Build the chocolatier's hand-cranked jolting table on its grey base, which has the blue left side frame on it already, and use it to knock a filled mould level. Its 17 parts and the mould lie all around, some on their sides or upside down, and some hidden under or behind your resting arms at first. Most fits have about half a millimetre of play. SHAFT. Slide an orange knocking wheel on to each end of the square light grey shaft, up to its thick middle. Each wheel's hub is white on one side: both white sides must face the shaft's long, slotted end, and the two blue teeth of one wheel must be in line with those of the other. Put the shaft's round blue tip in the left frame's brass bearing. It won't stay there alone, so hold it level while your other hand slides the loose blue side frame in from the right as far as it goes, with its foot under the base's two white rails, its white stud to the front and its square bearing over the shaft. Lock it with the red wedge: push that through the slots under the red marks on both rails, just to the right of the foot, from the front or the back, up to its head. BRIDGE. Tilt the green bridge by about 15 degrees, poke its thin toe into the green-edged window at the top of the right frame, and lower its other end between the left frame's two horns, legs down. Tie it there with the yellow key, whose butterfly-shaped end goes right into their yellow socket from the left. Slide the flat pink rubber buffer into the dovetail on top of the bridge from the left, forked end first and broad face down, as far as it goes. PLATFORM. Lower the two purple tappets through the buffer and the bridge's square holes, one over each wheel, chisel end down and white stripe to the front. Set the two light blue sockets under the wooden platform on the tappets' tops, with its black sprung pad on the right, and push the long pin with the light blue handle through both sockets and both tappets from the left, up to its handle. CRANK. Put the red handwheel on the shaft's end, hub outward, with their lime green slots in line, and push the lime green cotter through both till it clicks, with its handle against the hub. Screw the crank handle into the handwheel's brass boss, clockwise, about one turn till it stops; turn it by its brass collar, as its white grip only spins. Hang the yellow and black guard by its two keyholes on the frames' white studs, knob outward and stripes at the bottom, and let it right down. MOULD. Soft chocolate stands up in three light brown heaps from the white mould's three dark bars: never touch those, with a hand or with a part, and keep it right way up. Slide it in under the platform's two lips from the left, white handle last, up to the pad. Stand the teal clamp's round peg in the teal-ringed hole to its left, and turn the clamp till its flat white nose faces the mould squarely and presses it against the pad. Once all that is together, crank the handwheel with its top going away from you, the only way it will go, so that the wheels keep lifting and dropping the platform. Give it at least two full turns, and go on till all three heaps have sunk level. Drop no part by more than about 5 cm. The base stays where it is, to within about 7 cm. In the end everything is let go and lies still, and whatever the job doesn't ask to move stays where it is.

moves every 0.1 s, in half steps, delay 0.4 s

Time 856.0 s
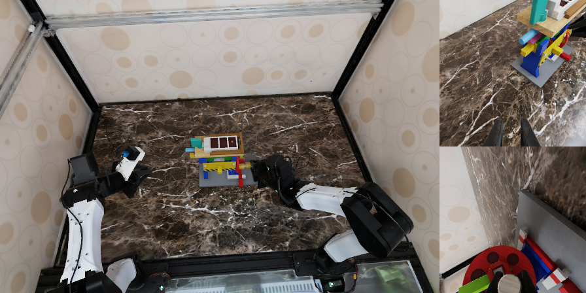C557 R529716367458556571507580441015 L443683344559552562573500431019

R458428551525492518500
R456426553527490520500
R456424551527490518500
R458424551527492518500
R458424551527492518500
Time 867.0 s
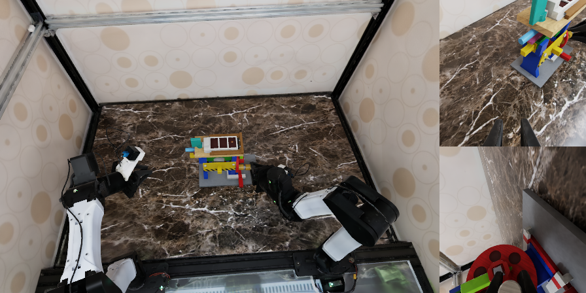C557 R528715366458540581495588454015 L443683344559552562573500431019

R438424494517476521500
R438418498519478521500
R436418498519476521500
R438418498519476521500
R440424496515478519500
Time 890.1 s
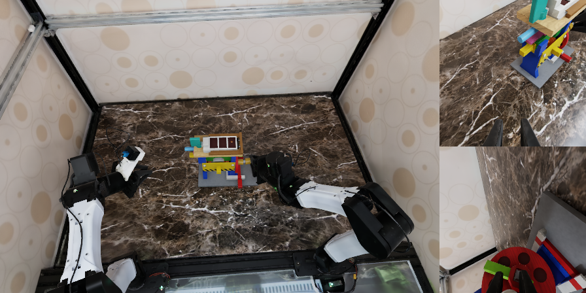C557 R528710371458551575505584446015 L443683344559552562573500431019

R486512529502498502500
R488524525498498500500
R489536519496496498500
R491548509492496495500
R490558501488494493500
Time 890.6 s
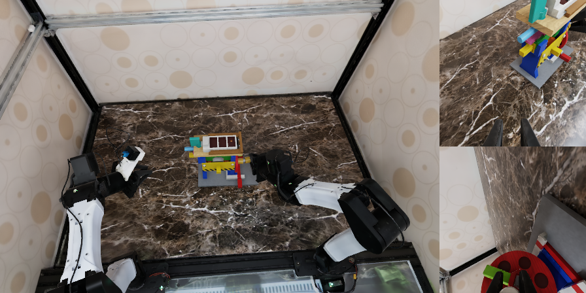C557 R527711373457550575504584446014 L443683344559552562573500431019

R491570491483492491500
R491580485481490489500
R491588479477488488500
R490596475475488486500
R488592471475486488500
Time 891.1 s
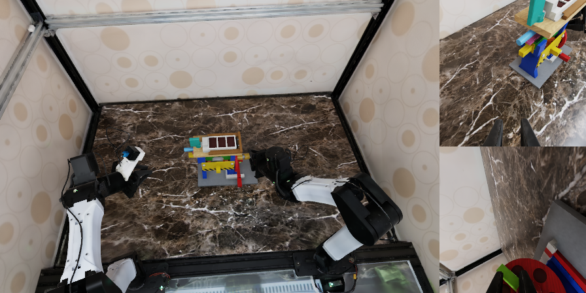C557 R527710377457547577501586449014 L443683344559552562573500431019

R486588469477486488500
R482572471483486491500
R480558475486484495500
R475542478490484497500
R471528482496484502500
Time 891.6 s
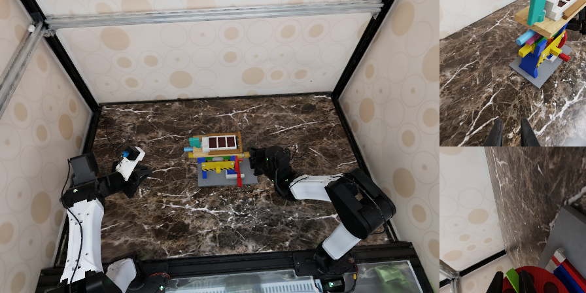C557 R527711380457543579499587451014 L443683344559552562573500431019

R471528482496484500500
R471528482494484500500
R471528480494484500500
R473528480494484500500
R473528480494484500500
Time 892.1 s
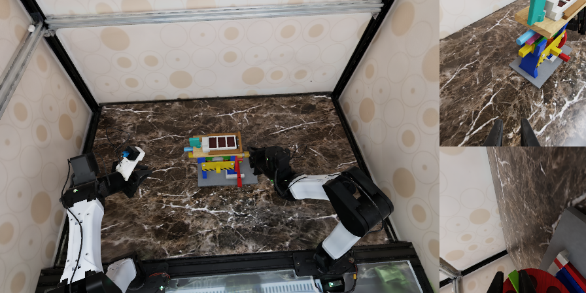C557 R526711381457542580498588453014 L443683344559552562573500431019

R471530480494484500500
R473528480494484500500
R473528480494484500500
R480538473486484493500
R486546465479486488500
R493576457469486482500
R501602450461488477500
R501604452463488477500
R499606452465488480500
R499610450465486480500
R498610450465486480500
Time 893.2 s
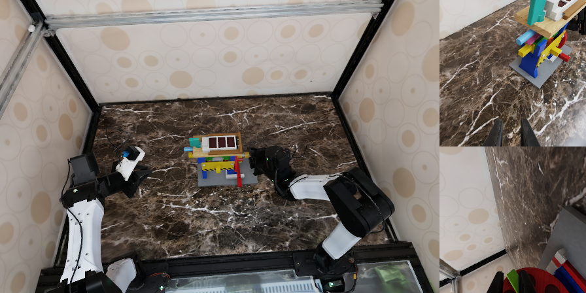C557 R526711380457544579499587451014 L443683344559552562573500431019

R498612450465486480500
R495604452467486482500
R491598455471486484500
R487580461477486488500
R482562469484486493500
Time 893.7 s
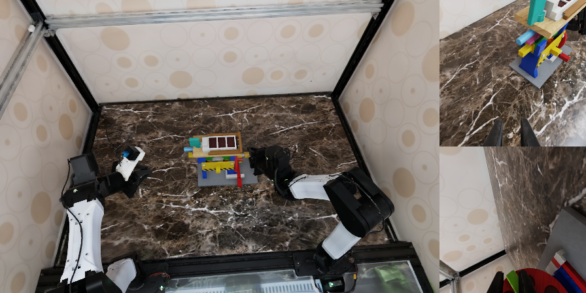C557 R526711380457544579499587451014 L443683344559552562573500431019

R478542474490484497500
R471522480498484502500
R471524480496484500500
R473526480496486500500
R473526480496486500500
